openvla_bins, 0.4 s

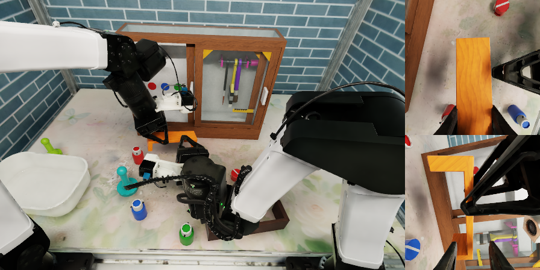R -48 25 535, -28 -62 74, 17 -79 -59, 37. L -104 2 546, 32 67 68, 28 62 -74, 39. Camera 522, 3 -74 -68

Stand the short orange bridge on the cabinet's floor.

125 123 134 128 128 128 104 128 128 128 128 128 128 0
